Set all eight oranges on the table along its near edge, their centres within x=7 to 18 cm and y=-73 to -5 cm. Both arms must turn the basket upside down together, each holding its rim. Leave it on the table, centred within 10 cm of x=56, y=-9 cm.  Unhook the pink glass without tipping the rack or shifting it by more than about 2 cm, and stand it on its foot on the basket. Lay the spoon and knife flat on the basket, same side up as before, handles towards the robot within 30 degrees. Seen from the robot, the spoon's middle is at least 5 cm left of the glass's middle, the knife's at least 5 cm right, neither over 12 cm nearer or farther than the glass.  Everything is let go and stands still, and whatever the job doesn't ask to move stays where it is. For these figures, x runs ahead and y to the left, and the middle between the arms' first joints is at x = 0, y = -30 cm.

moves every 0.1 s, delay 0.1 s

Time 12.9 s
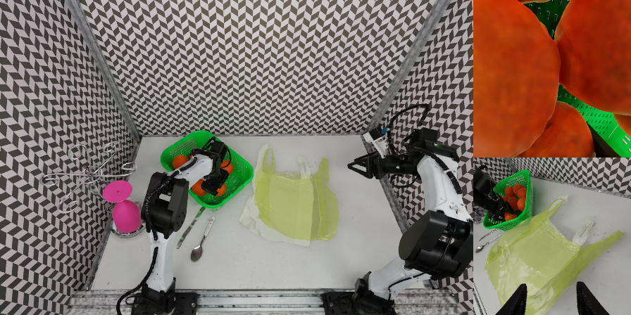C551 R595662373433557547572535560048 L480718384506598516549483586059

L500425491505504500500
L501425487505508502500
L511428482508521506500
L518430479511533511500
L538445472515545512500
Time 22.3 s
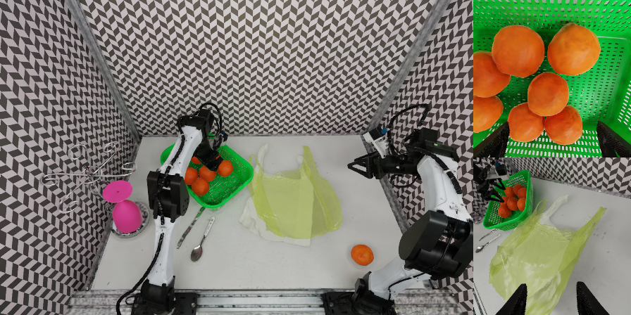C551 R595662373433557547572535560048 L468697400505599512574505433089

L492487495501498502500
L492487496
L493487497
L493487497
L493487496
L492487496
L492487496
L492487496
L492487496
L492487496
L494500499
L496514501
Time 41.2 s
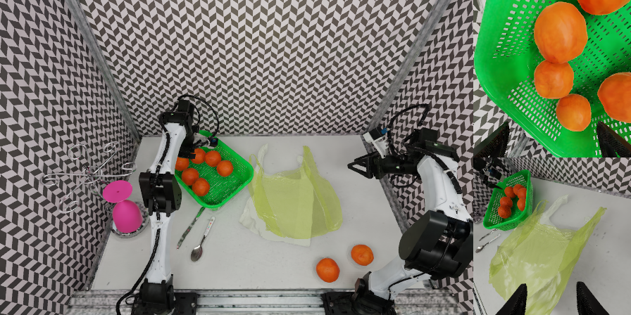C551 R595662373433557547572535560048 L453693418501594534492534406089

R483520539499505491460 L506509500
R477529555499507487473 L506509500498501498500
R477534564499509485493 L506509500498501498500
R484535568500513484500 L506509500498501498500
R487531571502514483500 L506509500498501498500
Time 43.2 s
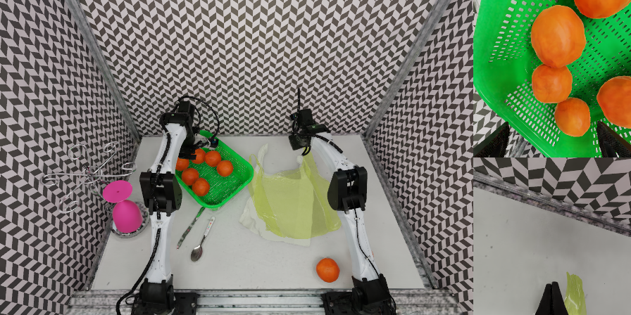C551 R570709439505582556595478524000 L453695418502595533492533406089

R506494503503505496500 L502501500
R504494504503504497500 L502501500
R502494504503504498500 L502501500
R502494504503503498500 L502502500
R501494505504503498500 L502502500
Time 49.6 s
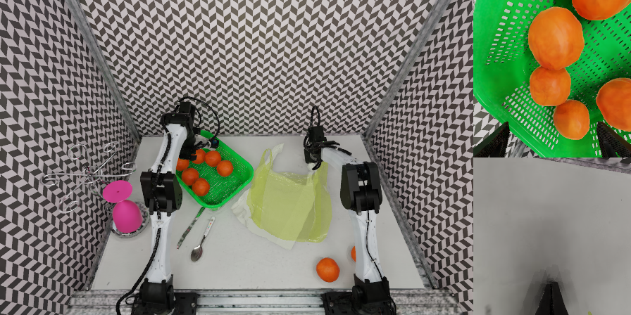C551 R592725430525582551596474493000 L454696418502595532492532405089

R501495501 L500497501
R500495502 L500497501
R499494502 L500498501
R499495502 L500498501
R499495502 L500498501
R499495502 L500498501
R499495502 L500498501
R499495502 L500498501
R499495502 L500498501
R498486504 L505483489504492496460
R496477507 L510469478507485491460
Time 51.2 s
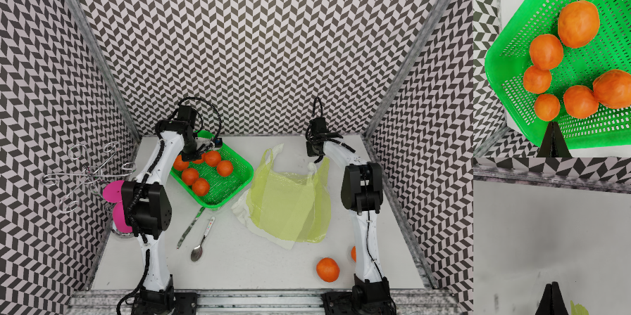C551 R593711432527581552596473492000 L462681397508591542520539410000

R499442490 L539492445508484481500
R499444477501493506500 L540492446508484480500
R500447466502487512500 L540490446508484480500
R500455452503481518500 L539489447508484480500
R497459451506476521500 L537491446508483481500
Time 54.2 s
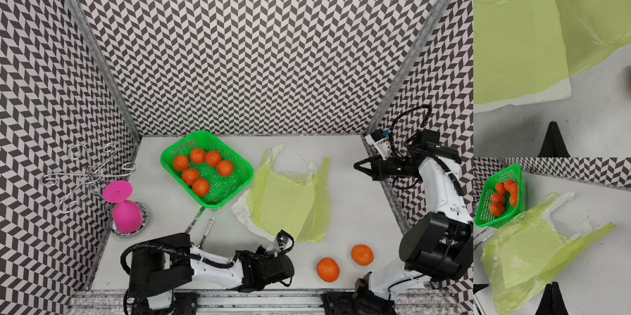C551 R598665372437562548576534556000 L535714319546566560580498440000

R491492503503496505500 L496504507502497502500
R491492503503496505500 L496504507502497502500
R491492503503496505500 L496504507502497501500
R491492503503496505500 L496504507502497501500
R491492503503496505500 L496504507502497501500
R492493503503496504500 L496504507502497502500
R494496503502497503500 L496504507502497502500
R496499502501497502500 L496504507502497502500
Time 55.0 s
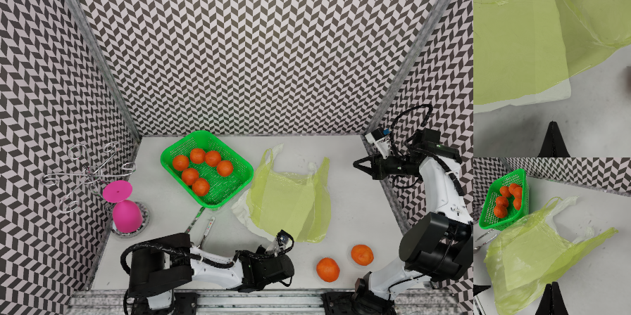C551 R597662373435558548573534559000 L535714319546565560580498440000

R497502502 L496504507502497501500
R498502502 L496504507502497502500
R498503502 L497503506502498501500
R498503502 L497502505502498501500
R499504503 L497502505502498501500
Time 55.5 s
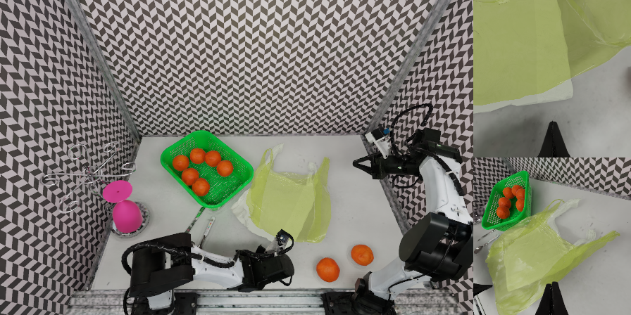C551 R596661373434558548573534560000 L535714320545566560581499441000

R499504502 L497502505502498501500
R498504502 L497502505502498501500
R499504503 L497502505502498501500
R499504503 L497502505502498501500
R499504503 L497502505502498501500
R498504502 L497502504
R499504502 L498501503
R499504502 L498501501
R499504502
R499504502
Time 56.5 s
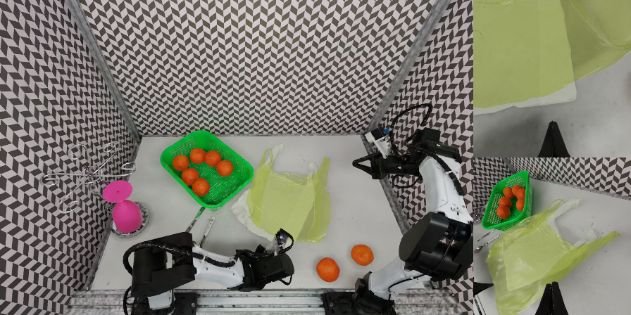C551 R596662373434557548572534560000 L534715321544565562582500442000

R499503502
R499504502 L500507504
R499503502 L502513508
R499504502 L503517511
R499504502 L504516511
R499504502 L506509506
R499503502 L508507503500502497500
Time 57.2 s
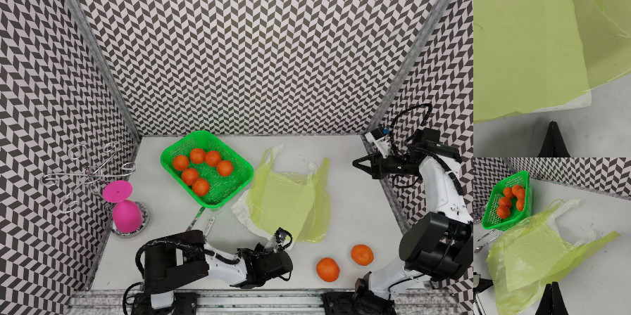C551 R596662373434557548572534560000 L534721325541565564583503444000

R499504502 L508507501499503497500
R500503502 L506506500499503498500
R500502501 L505507499498502499500
R500502501 L506506498498502499500
L505506498498502499500
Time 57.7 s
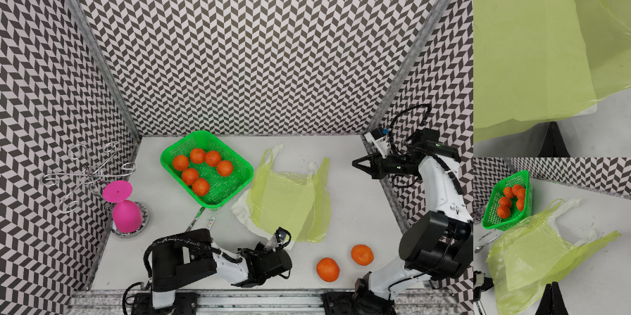C551 R596662373433557547572534560000 L534723326542564564583502444000

R500502501 L506506498498502498500
R500502501 L506506499498502498500
L505506499498502498500
L504506498498502499500
L502506496498502500500
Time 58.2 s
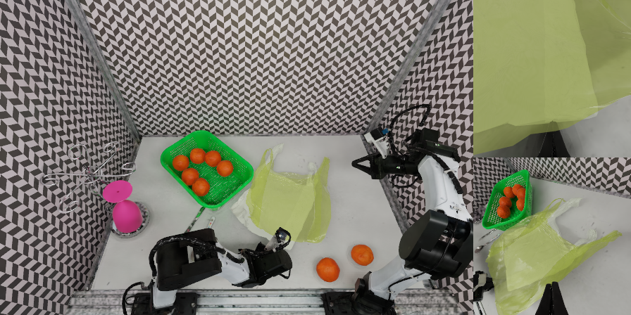C551 R596663373433557547572535560000 L536724327543563565583501444000

L501506496497502501500
L500506496497502502500
L500506496497502502500
L500506495497502502500
L500506495497502502500
L500506496497502502500
L500506496497502502500
L500506495497503502500
L500506495497502502500
L500506496497502501500
L500506495497502501500
L503505498497502501500
L506503500497501501500
L510503500497499501500
L513502500497497501500
L514503499497497502500
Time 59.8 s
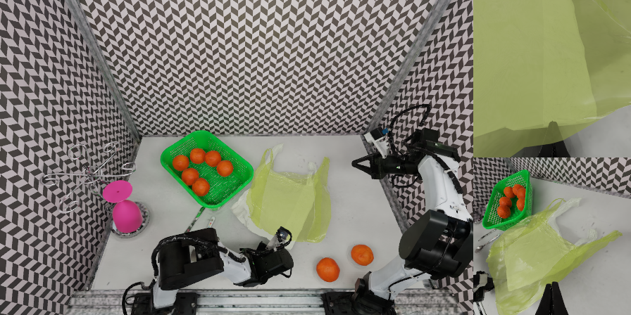C551 R596663373433557547572535560000 L537724328543563565583501445000

L512503498498496502500
L509503498498496502500
L508503497498496501500
L509503496498496501500
L509503496498496501500
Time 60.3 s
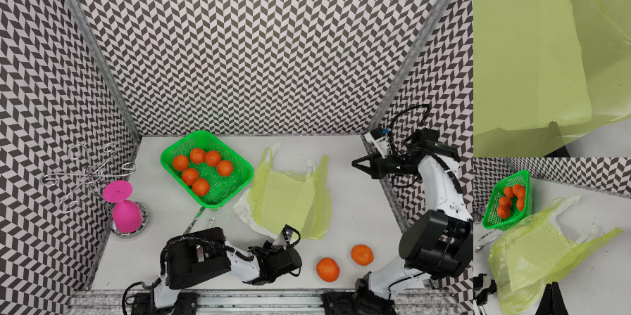C551 R596663373433557547572535560000 L541724329539563567586501450000

L507503495498498501500
L504503495
L502503495
L502503495
L502503495
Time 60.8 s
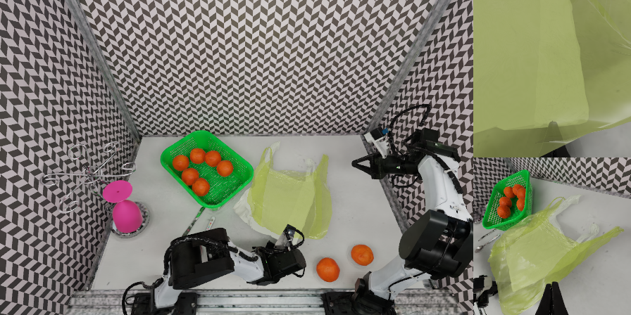C551 R596663373433557547572535560000 L543724329538563568587500452000

L502503495
L502503495
L502503495
L502503496
L501503497
L501503497
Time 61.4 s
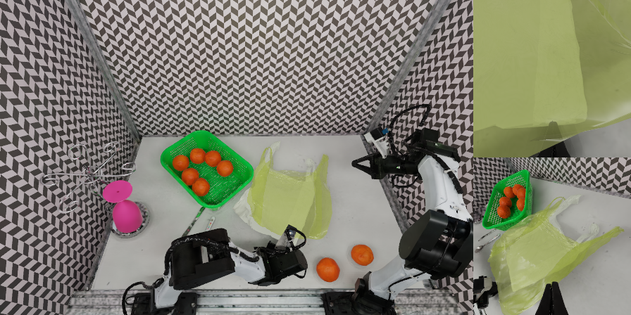C551 R596663373433557547572535560000 L543724329536564568588501452000

L501503497
L501503497
L501503497
L501503497
L501503497
L501503498
L500502498
L500502498
L500502498
L500498498
L500494497
L500491499
L500487501
L502487505
L504488509
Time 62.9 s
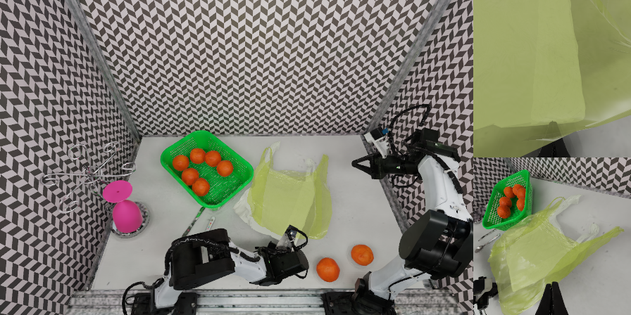C551 R596663373433557547572535560000 L543724328536565567588502452000

L504492509
L504496508
L502499508
L502502508
L504502506501498498500
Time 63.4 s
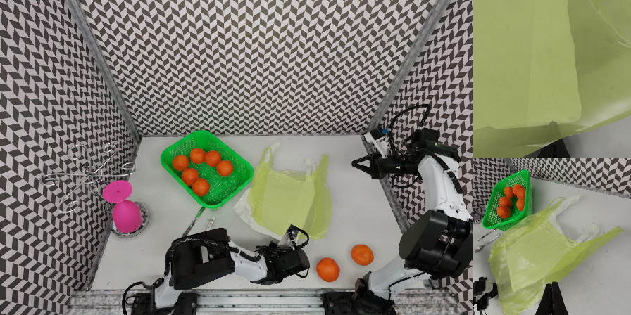C551 R596663373433557547572535560000 L544724328537566566587501450000

L506502504501497499500
L507502502501496500500
L505502501500496501500
L503503500500496501500
L503503499500496501500
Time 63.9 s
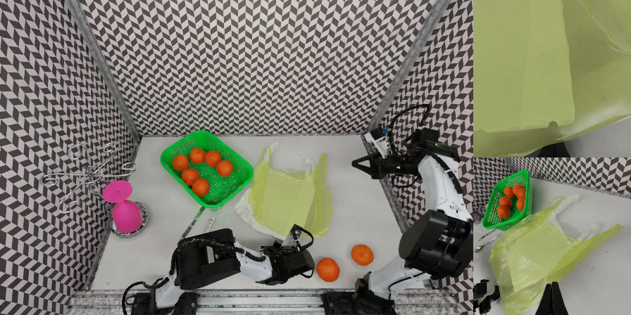C551 R596663373433557547572535560000 L548724329536564567588500453000

L502503500500496501500
L502503499500496501500
L502503499500496501500
L502503499500497501500
L500503499
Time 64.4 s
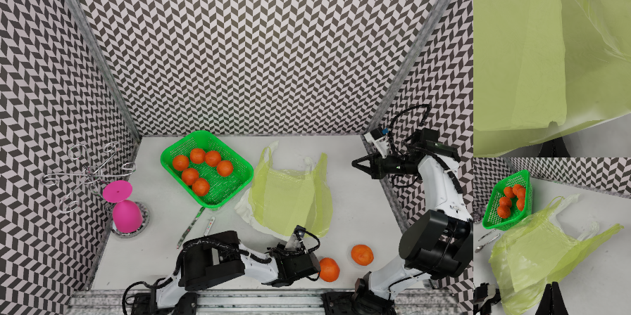C551 R596663373433557547572535560000 L551724328533564569590500456000

L498503500
L497503500
L497503501
L497503500
L497503500
L497503501
L497503500
L497503500
L497503501
L497503501
L497503501
L497503500
L496500501502500500500
L495496501505501499500
L494493502507502498500
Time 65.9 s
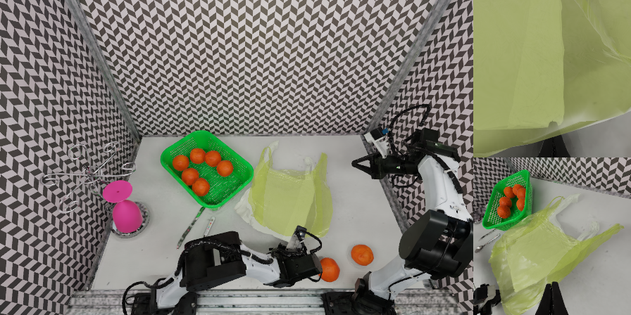C551 R596663373433557547572535560000 L551724328533564570591500458000

L493490502509502497500
L492487503509502497500
L491484503509502497500
L492485504508501498500
L494485505506500499500
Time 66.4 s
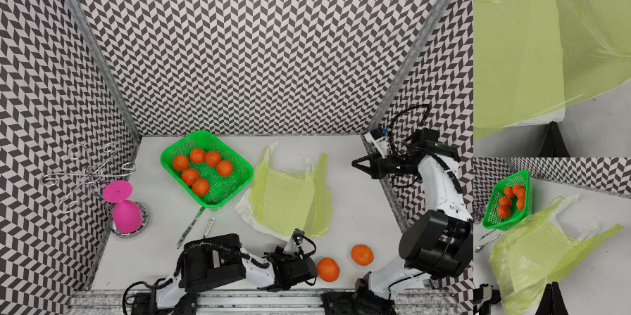C551 R596663373433557547572535560000 L550724327538557573589500454000

L496485506505499499500
L496485506504499498500
L496485506504499498500
L496485506504498498500
L496485506504498498500
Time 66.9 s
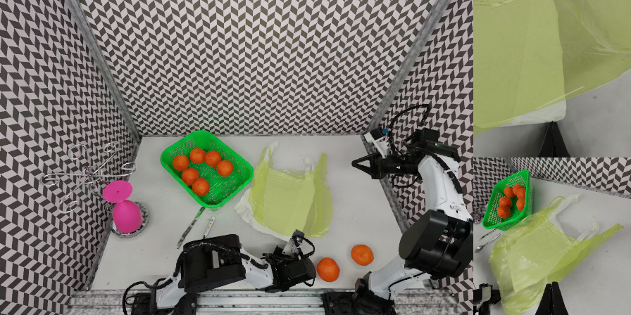C551 R596663373433557547572535560000 L550724327538557573588501453000

L496485506504498498500
L496485506504498497500
L496485506504498498500
L496485506504498498500
L496485506504498498500
L496485506504498498500
L496485506504498498500
L496485506504498498500
L496485506504498497500
L497485506503498497500
L500486505503498496500
L502486505502498496500
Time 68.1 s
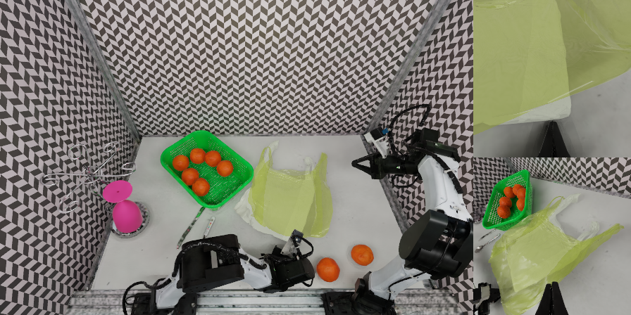C551 R596663373433557547572535560000 L548724327537556574588503453000

L502487505502498496500
L502487505502499496500
L502487505502499496500
L502487504502499496500
L503487504502499496500
L503487504502498496500
L503487505502498496500
L503487505502498496500
L503488505502498496500
L503488505502498496500
L503488505502498496500
L503488505502498496500
L503488505502498496500
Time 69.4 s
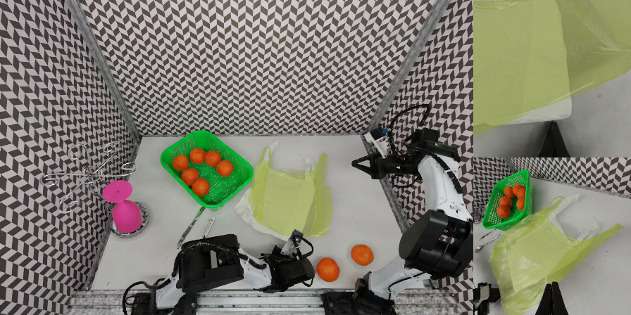C551 R596663373433557547572535560000 L548723327537556574588504453000

L503488504501499496500
L504489503501499496500
L504492501501500497500
L503496501
L502497501
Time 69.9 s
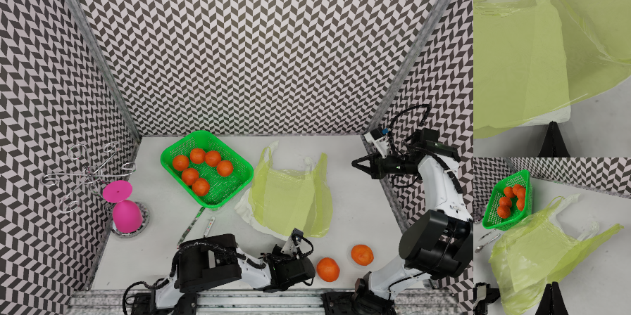C551 R596663373433557547572535560000 L548721328537554575589502454000

L502498501
L503498504
L505498507
L506498511
L508499513
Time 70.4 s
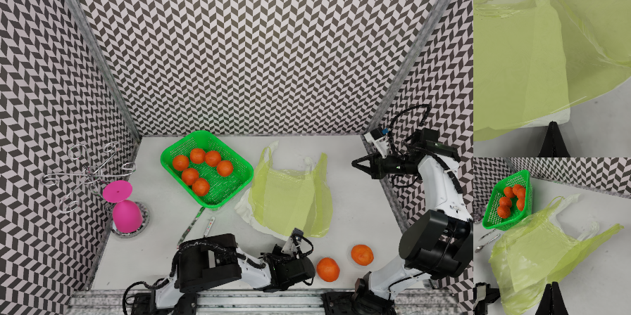C551 R596663373433557547572535560000 L548721328538554575589502454000

L509502511
L509507507
L507513503
L505518501
L505517501
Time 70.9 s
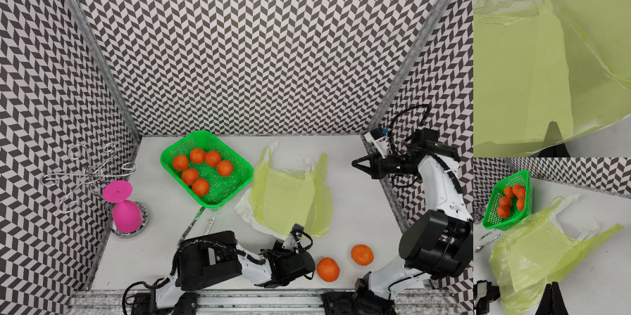C551 R596663373433557547572535560000 L550720332538552577589501455000

L504518500
L504518500
L503518500
L502516500
L502514500
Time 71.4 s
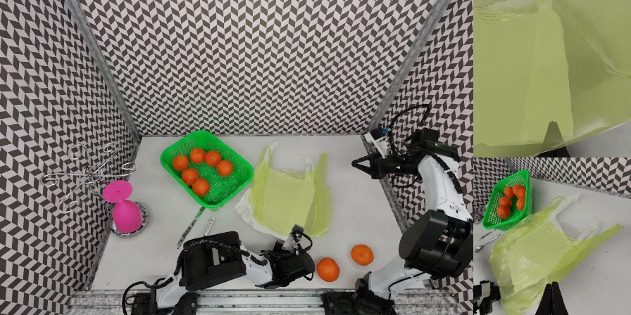C551 R596663373433557547572535560000 L550722332538552577589501455000

L502513500
L502514499498501501500
L501514499498502501500
L501514499498501501500
L501514499497501502500
L500515499497502502500
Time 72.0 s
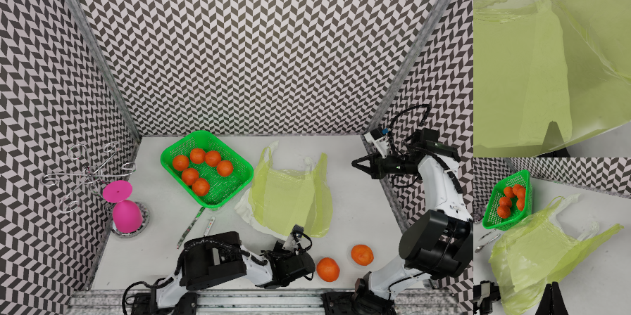C551 R596663373433557547572535560000 L550721332538551577589500455000

L500515499497502502500
L500515499497502502500
L500514499498501502500
L500514499498501502500
L500514500498501502500
L500515500498501502500
L500514500498501502500
L500514499498501502500
L500514500498501502500
L500514500498501502500
L500514500498501502500
L500514499498501502500
L500514500498501502500
L500512500498501502500
L501509500
L504509498
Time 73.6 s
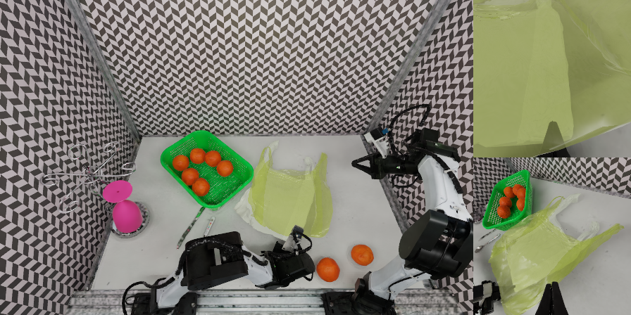C551 R596663373433557547572535560000 L550723332538552577589501455000

L506509496498500501500
L509509494498499501500
L509508493
L508508492498498501500
L506509491499497502500
L504509493499497502500
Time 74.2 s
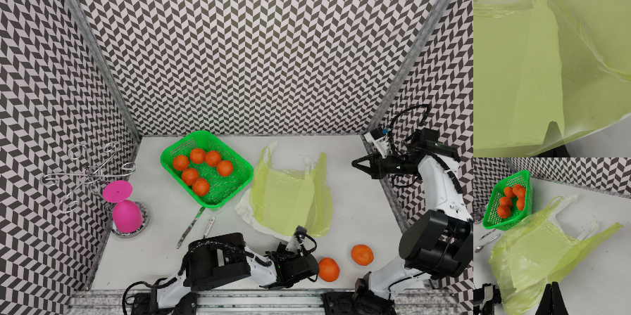C551 R596663373433557547572535560000 L553723331538552576590499456000

L503509494499497503500
L502509494500497503500
L502508495500497502500
L500509495
L498508497
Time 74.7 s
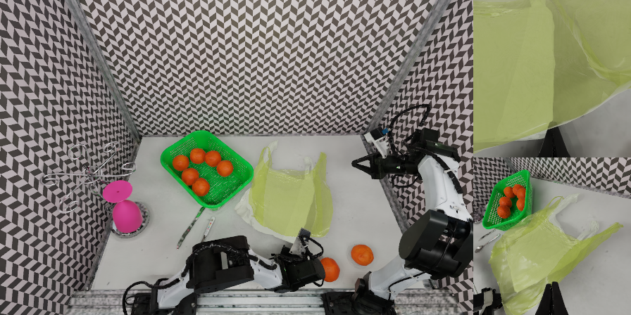C551 R596663373433557547572535560000 L556723329536552577591499458000

L499508499
L499508499
L500508498
L500508498
L500507499
L500507499
L500507498
L500507498
L500507498
L500507498
L500507499
L500506499
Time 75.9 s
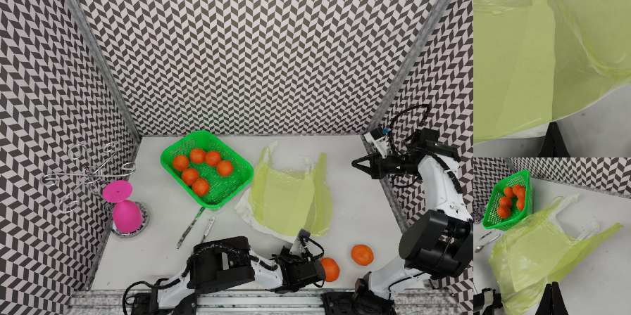C551 R596663373433557547572535560000 L555724329535553578591500459000

L499504499
L499504499
L499504499
L499504499
L499504499
L499504499
L499504499
L499504499
L499504499
L499504499
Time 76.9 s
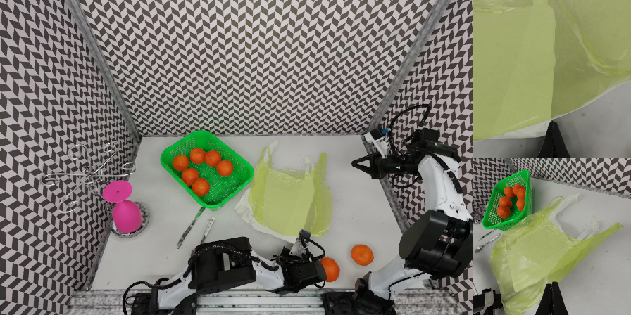C551 R596663373433557547572535560000 L555724329534552578592500460000

L496499492
L494493486
L491488481
L489483478
L486471479495504501500
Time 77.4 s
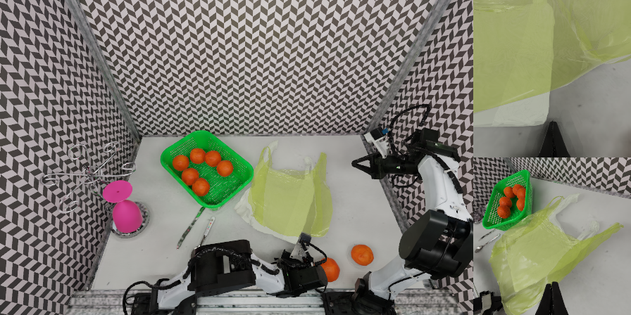C551 R596663373433557547572535560000 L554724324533553578591502459000

L484459482492505500500
L483447485488507499500
L483443484485509500500
L475447487482510502500
L468452489481510504500
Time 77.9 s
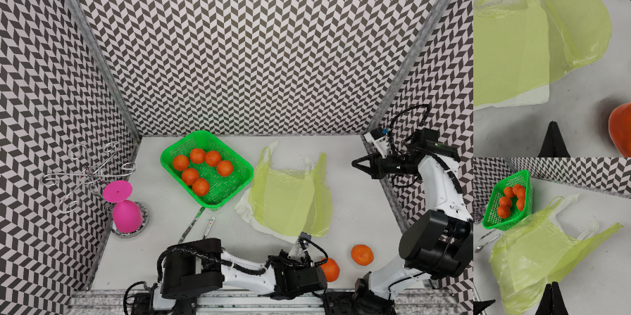C551 R596663373433557547572535560000 L549706317540563567587497451000

L461453497480508505500
L457452501480507505500
L457450502480507504500
L456449501480507503500
L468464497486507502500
